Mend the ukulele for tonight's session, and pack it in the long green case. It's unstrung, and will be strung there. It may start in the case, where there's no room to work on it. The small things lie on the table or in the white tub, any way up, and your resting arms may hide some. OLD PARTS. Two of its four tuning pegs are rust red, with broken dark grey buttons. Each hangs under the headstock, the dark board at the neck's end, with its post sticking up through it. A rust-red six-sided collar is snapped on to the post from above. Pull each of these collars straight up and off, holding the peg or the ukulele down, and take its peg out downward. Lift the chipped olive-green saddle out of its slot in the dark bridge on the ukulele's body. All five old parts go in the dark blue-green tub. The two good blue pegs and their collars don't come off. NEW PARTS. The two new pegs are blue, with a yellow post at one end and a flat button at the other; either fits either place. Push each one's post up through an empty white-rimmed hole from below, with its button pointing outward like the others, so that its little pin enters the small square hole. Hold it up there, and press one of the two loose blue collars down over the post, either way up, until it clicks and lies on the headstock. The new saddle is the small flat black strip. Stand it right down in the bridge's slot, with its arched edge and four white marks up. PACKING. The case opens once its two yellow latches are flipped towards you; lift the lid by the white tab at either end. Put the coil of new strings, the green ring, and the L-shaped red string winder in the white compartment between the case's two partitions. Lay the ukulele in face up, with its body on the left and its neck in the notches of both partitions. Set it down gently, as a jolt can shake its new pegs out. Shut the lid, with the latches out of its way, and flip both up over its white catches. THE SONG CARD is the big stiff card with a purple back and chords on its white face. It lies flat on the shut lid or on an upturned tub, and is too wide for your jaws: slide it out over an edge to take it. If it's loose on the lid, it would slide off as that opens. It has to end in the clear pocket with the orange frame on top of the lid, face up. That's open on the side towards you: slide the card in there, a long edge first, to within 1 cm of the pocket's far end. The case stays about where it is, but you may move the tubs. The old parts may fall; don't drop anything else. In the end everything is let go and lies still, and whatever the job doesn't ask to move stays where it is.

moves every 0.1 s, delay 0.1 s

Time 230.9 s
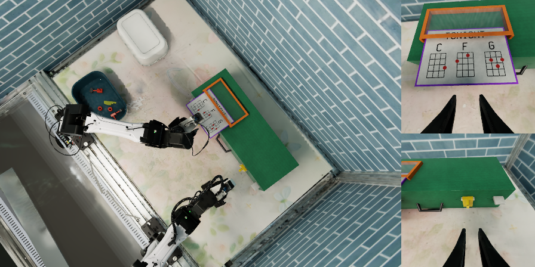C583 R529792237572551547557495418021 L493790293555574538555501417039

L502501502
L503500501
L502500501
L502499501
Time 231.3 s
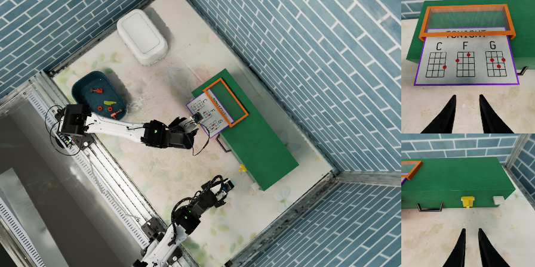C583 R529792237572551547557495418021 L493790293555575538556501417039

hold
hold
hold
hold
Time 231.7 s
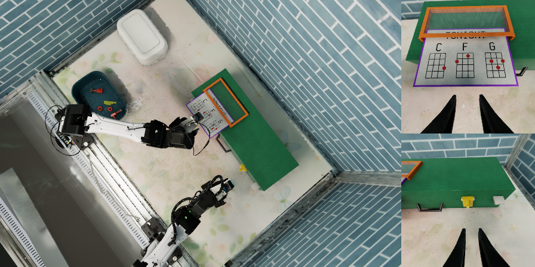C583 R529792237572551547557495418021 L493790293555574538556500417039

hold
L505500505
L510501509
L515501512
L515502513
L515502511
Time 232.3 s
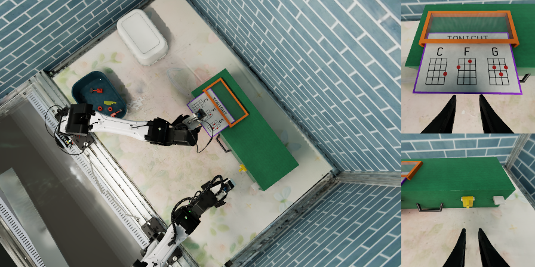C583 R529792237572551547557495418021 L497790296555574539558500419039

L515502510500503501500
L515501508500503501500
L514501507500503501500
L512501505500503502500
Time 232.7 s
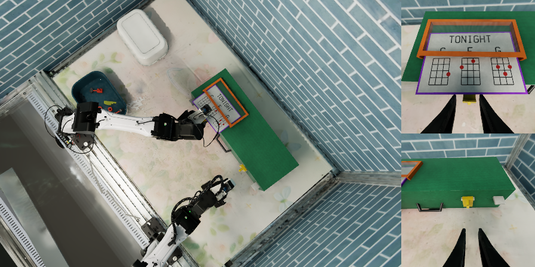C583 R529792237572551547557495418021 L502790301555574540559500419039

L511500504500504502500
L509500503500504502500
L507500503500503501500
L507501503
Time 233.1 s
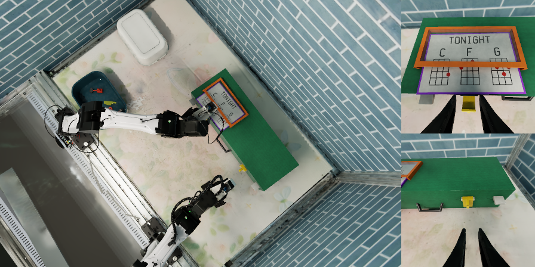C583 R529792237572551547557495418021 L506790303555574540558501419039

L507503503
L508503504
L508504505
L506502505
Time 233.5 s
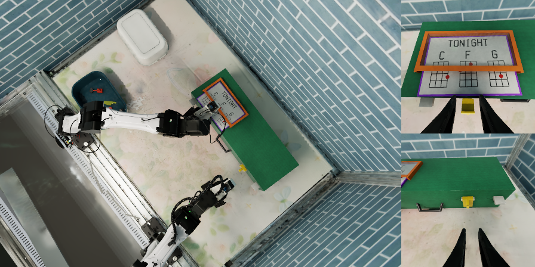C583 R529792237572551547557495418021 L507789303555574539557501418039

L505501505
L503501502
L502502501
L501503501
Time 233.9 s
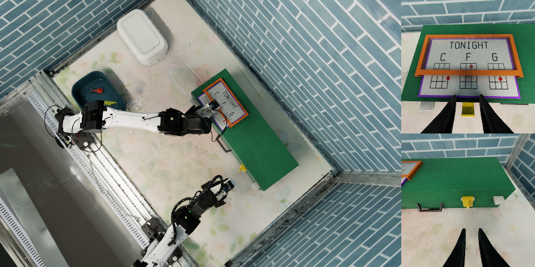C583 R529792237572551547557495418021 L508788304555574539558501418039

L501503501
L501503501
L501503501
L501503501
L501503500
L501503500
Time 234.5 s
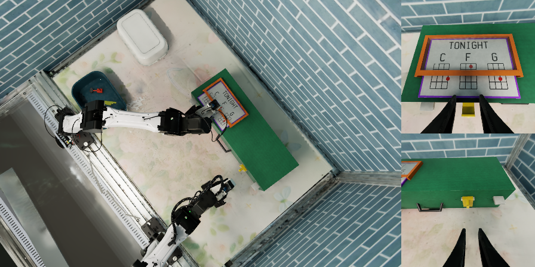C583 R529792237572551547557495418021 L508788304555574539557501418039

L501503500
L501503500
L495501496499500500480
L488498491499500500480
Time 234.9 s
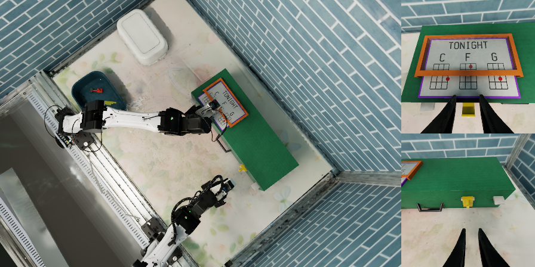C583 R529792237572551547557495418021 L508788304555574538556501417035

L482497489500500501489
L477494485
L474494483504498495500
L471495481509496488500
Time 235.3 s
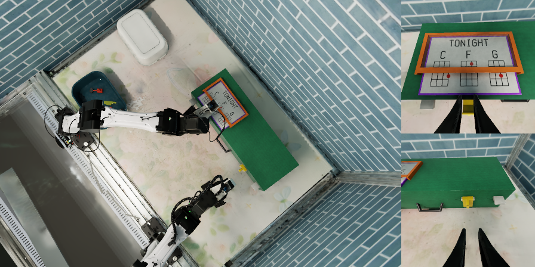C583 R529792237572551547557495418021 L506789304555574538556501417020

L475491480513494478500
L487476481514493468500
L495467485513492463500
L498465488511492462500
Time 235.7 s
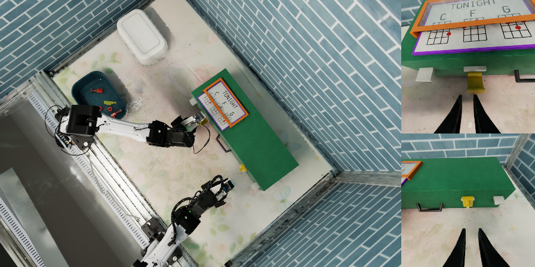C583 R529792237572551547557495418021 L494800298559566547557508418020

L498471489509494468500
L496478489507497475500
L497487490506500483500
L497500491505502489500
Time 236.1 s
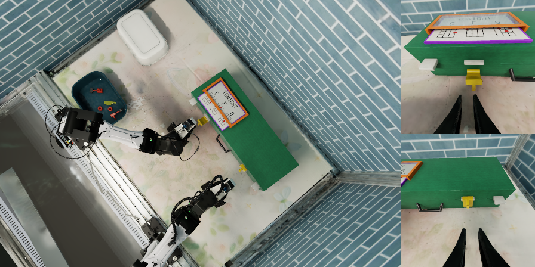C583 R529792237572551547557495418021 L491802295570548554560503420020

L498511492505503492500
L498522492505503493500
L498516492504502494500
L499503492503501494500
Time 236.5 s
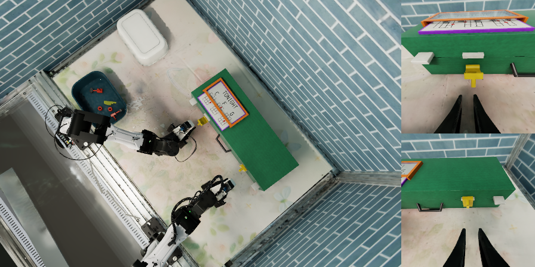C583 R529792237572551547557495418021 L491809295573542553558504418020

L501488492501501493500
L500485492501500494500
L498488493501500496500
L497490493501500497500
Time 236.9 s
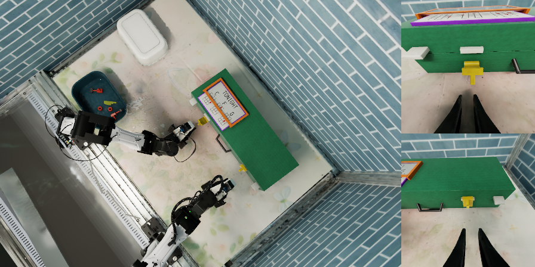C583 R529792237572551547557495418021 L491810295575540553557503418020

L497491494
L498492497
L499491500
L500491501
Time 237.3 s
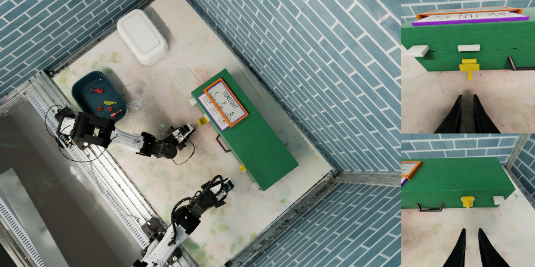C583 R529792237572551547557495418021 L490810293575539553556504418020

L501492500
L501494500
L501497500
hold
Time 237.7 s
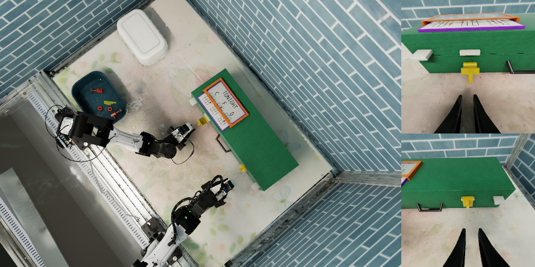C583 R529792237572551547557495418021 L491808293576537554557503418020

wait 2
L508499503
L516498506
L522497510
L526500514
L521504515500501503500
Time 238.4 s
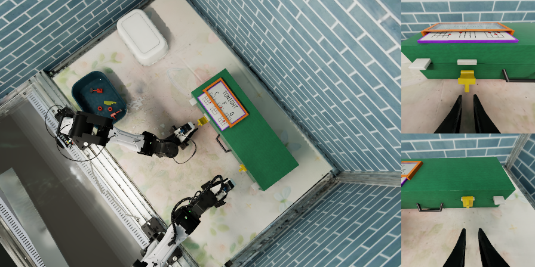C583 R529792237572551547557495418021 L495804294577534554557500418020

L516508512500502506500
L514508508500502507500
L516503509500503506500
L518502511499503505500
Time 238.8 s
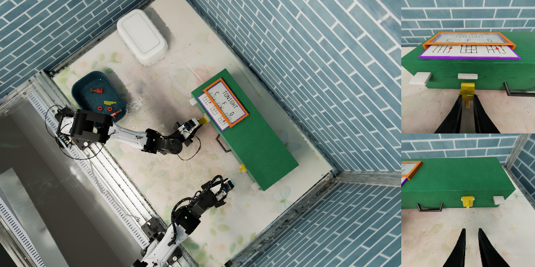C583 R529792237572551547557495418021 L498800296576533555559501419020

L516504513499503505500
L513510512499503506500
L509514509499502507500
L506516505499502506500
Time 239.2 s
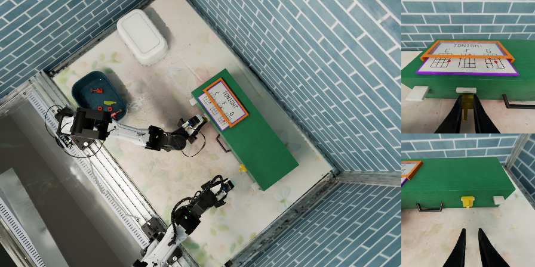C583 R529792237572551547557495418021 L502796300577533555558500419020

L505516502499502505500
L505516500499503505500
L505516500499502505500
L505516500499502505500
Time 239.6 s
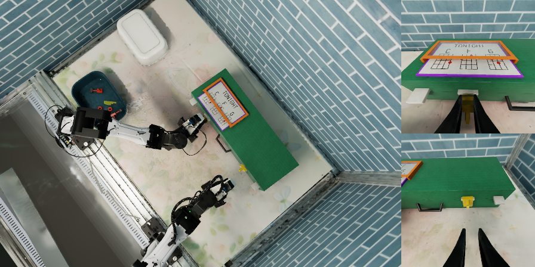C583 R529792237572551547557495418021 L503796300576534555558500419020

L503516500500502504500
L501516501500501504500
L499515501500501504500
L498515501500501504500
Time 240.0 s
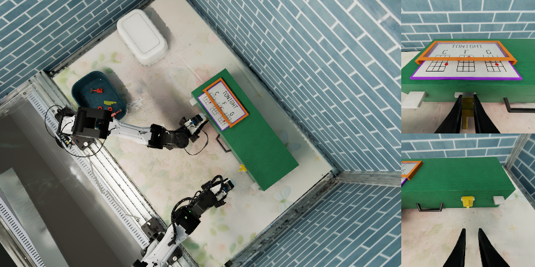C583 R529792237572551547557495418021 L505796300577535554557500418020

L497515500500501504500
L496514500500500504500
L496512501500500503500
L496508501
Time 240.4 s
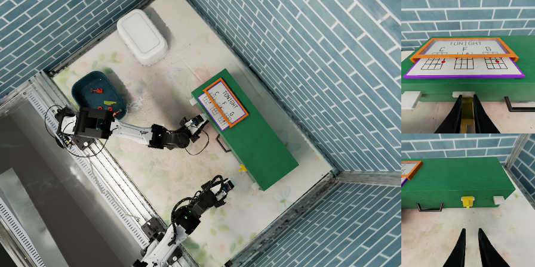C583 R529792237572551547557495418021 L505798300577536553556501417020

L496504502
L496504502
L497504502
L498500502
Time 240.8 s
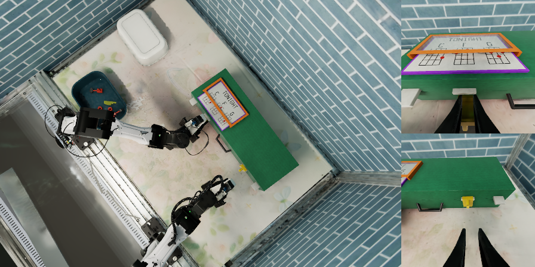C583 R529792237572551547557495418021 L504800300576538552556502417020

L500494500
L501491499
L501491499
L501491500
L496488495
L491485490
L483485485
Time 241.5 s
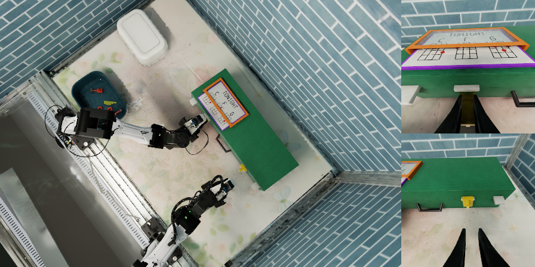C583 R529792237572551547557495418021 L503802301576539553556503417020

L478486481
L477488478
L478491478
L484501484
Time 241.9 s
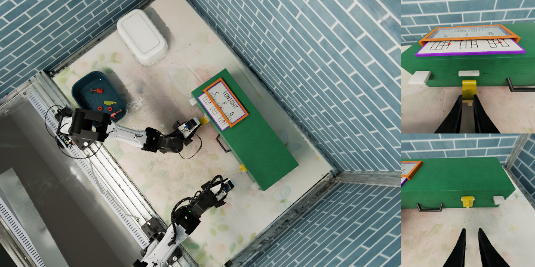C583 R529792237572551547557495418021 L496803296575539553556504417020

L492504490500499496500
L500504494499498493500
L503508495499498492500
L502510495499499494500
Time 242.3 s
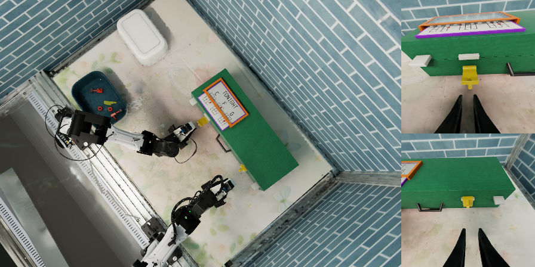C583 R529792237572551547557495418021 L492807294574540553556505417020

L502506495500499496500
L504495495500500495500
L510490498500500494500
L514490501500500494500
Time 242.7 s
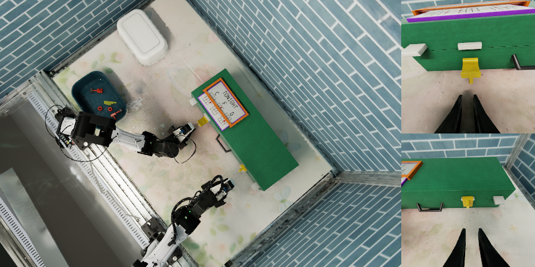C583 R529792237572551547557495418021 L491811294574541553556505418020

L513491502500500495500
L517491502500500495500
L519488503500500495500
L521487504500501495500
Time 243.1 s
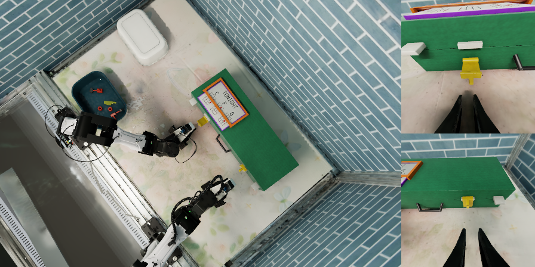C583 R529792237572551547557495418021 L492812295574540554557505418020

L517488501500501496500
L516490501500502496500
L517491500500502497500
L518491501500502497500
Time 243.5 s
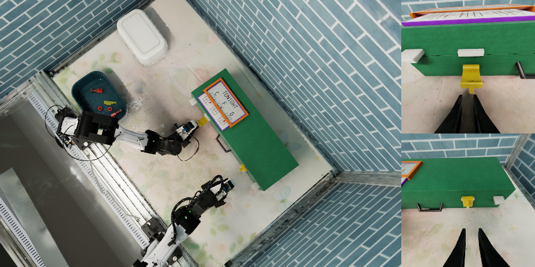C583 R529792237572551547557495418021 L495811296574539554558504418020

L518490502500502497500
L515491500500502497500
L512493499500502498500
L510494497
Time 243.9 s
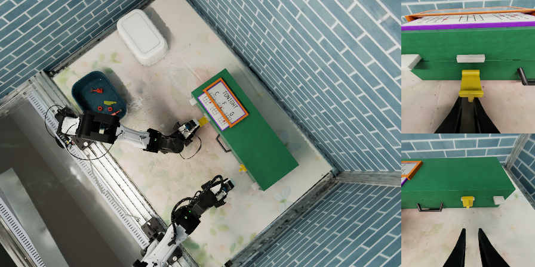C583 R529792237572551547557495418021 L497811298574539554558503418020

L510493497
L510492497
L510492497500502497500
L508493498
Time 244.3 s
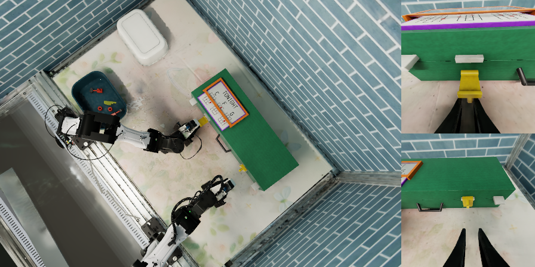C583 R529792237572551547557495418021 L498811297575539554557503418020

L505496499
L504495500
L503495500
L503495500
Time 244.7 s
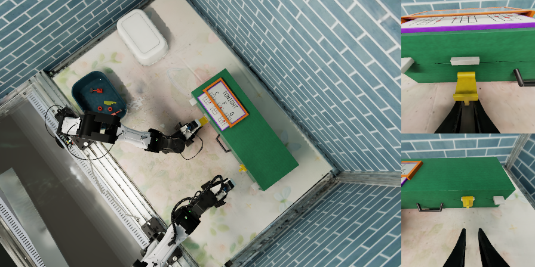C583 R529792237572551547557495418021 L498811297576539553556503417020

L503495500
L503495500
L502495500
L502495500
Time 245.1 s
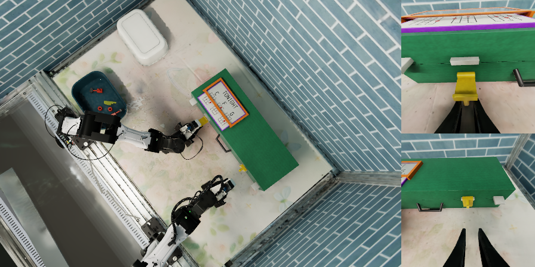C583 R529792237572551547557495418021 L499811297576539553556503417020

L502495500
L501496500
L501497500
L500498500
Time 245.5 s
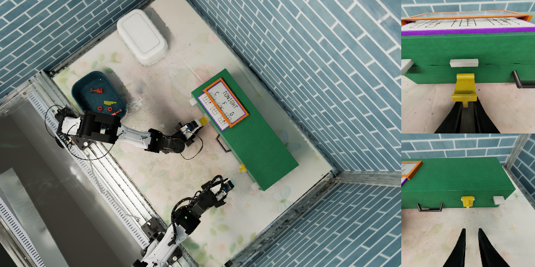C583 R529792237572551547557495418021 L499810297576538552556502417020

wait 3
L499494503
L498490505
L500485505
L501481506
L503477506
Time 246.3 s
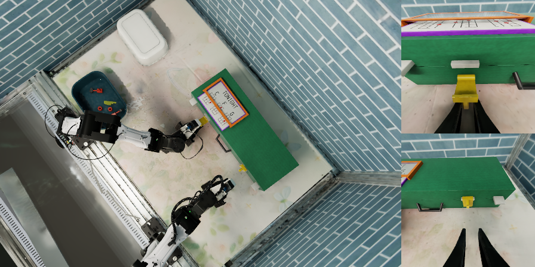C583 R529792237572551547557495418021 L499810297576538553556502417020

L505473506
L506472506
L506474506
L505480505
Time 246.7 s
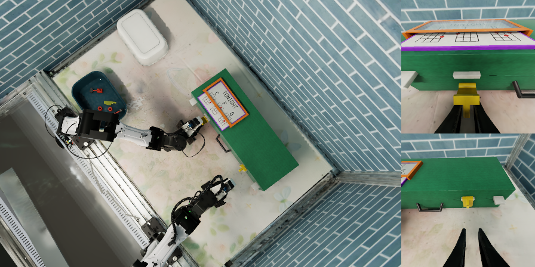C583 R529792237572551547557495418021 L501806299576538553557502418020

L505480505
L506478506
L507477507
L506477507
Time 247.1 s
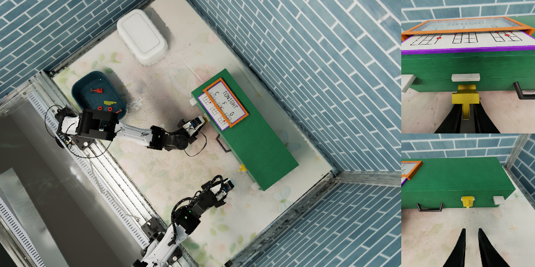C583 R529792237572551547557495418021 L502806299575540552556504417020

L505477506500499497500
L504478505500499497500
L504479505500499497500
L503479505500499496500
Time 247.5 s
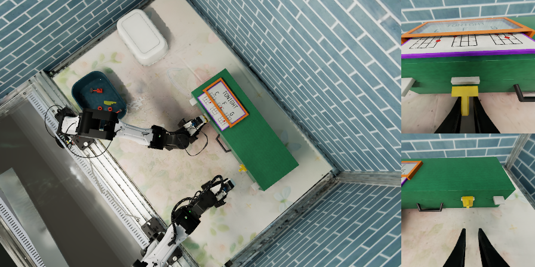C583 R529792237572551547557495418021 L502806300575540552556504417020

L503479505500499496500
L503480504500499496500
L503480504500499496500
L503483504500499496500
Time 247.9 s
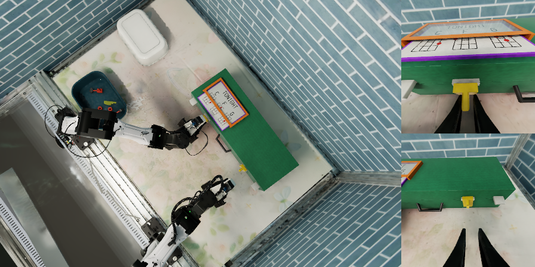C583 R529792237572551547557495418021 L503804300575540552556504417020

L501490502
L501494502
L501495502
L501495502
R500500500500500500529 L492495495500499498530
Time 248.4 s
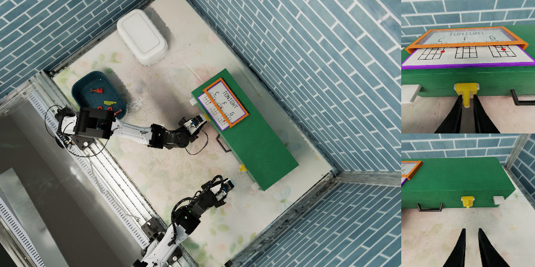C583 R529792237572551547557495418021 L503802300576540552556503417020

R500500500500500500529 L483495488500499498530
R500500500500500500516 L472493486501499499516
L462505483501500504500
L467521482501501508500
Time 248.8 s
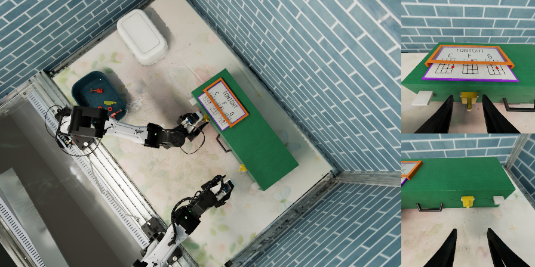C583 R529792237572551547557495418049 L501791301578532554558498418049

L471525484500502510500
L473525487500502511500
L471524489500501511500
L473523489501502511500
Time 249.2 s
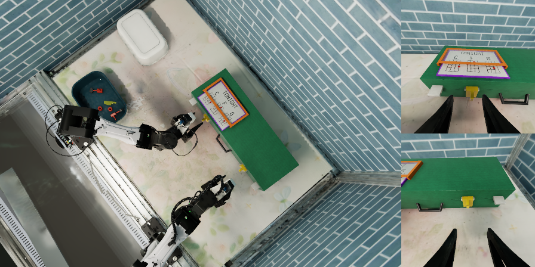C583 R529792237572551547557495418049 L496787299578530555558496419049

L475528488501502513500
L476534488501503514500
L477536488501503515500
L477537488501503515500
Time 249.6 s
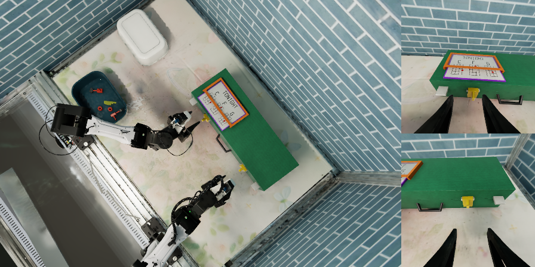C583 R529792237572551547557495418049 L493782299579528555558494419049

L478535488501503515500
L478535488502503514500
L480537488502502514500
L482540489502502514500
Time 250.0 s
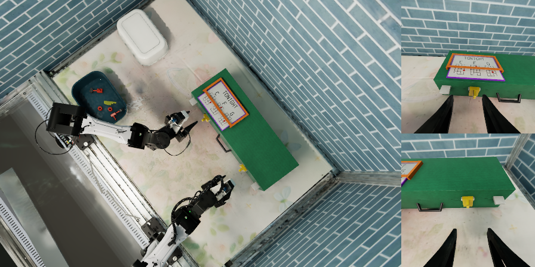C583 R529792237572551547557495418049 L491780299579528555558494419049

L484541488501503515500
L484541489501503515500
L484541489501503514500
L485540489501503514500
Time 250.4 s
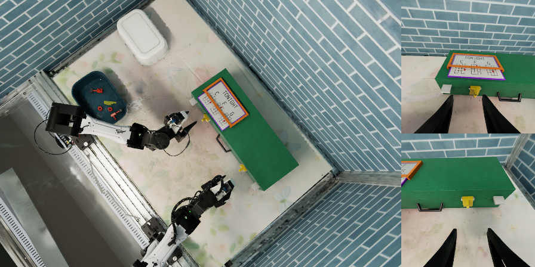C583 R529792237572551547557495418049 L490781299578529555559495419049

L487535490501503512500
L492526494501502509500
L495519498501501506500
L498513499501500504500
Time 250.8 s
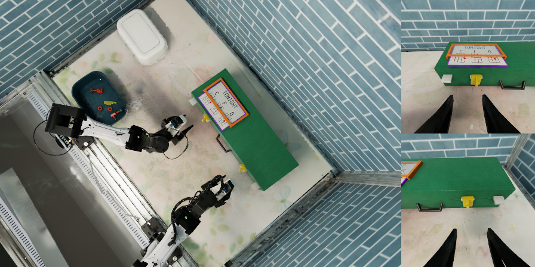C583 R529792237572551547557495418049 L487787297577535554557500418049

L500511499500501503500
L501509499
L501506499
L501502499
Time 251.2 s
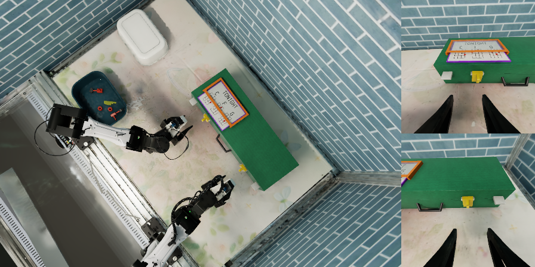C583 R529792237572551547557495418049 L486789297576537554557502418049

hold
hold
hold
hold
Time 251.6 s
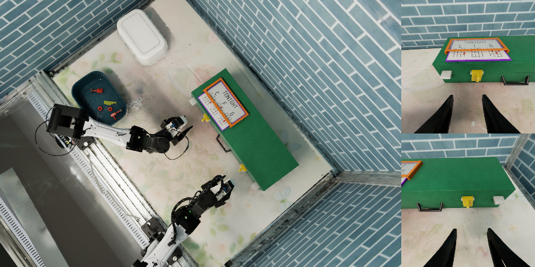C583 R529792237572551547557495418049 L486790296576537553557502418049

hold
hold
hold
hold
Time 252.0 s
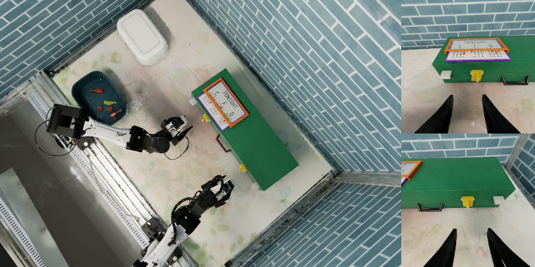C583 R529792237572551547557495418049 L486790296576537553556502418049

hold
hold
hold
hold
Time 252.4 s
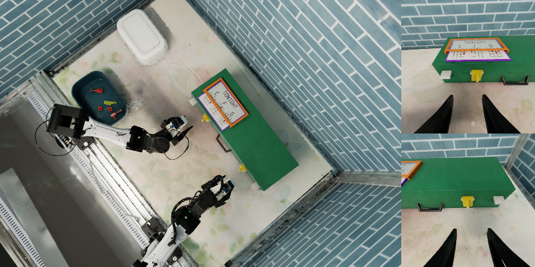C583 R529792237572551547557495418049 L486790296576537553556502418049

done
